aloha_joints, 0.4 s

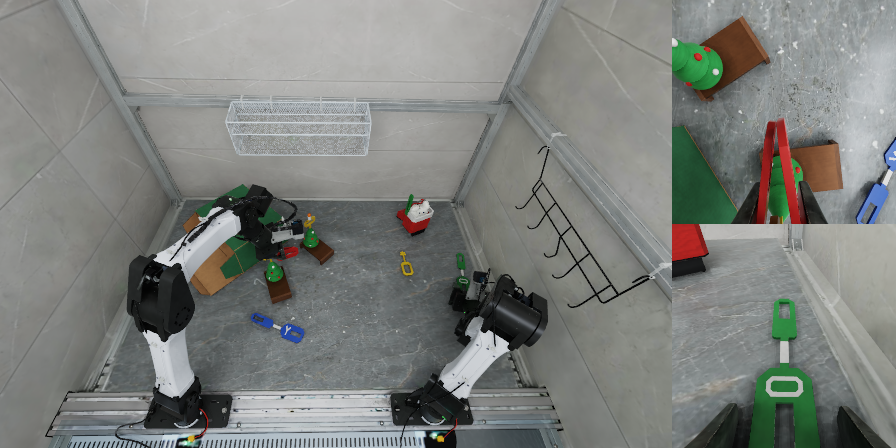R joints -40 113 22 65 -25 -13, 339 -494 13, 90 -19 -39, -20 -98 2, 66. L joints -21 112 101 -65 19 53, 380 100 144, 9 -40 -91, -97 -23 0, 25. Camera -124 -42 876, 65 -2 -76, -1 -100 2
[-0.364, 1.952, 1.757, -1.127, 0.339, 0.932, 0.27, -0.700, 1.964, 0.381, 1.139, -0.445, -0.222, 0.70]

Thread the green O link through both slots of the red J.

[-0.364, 1.952, 1.757, -1.127, 0.339, 0.932, 0.14, -0.699, 1.969, 0.377, 1.105, -0.451, -0.225, 0.06]
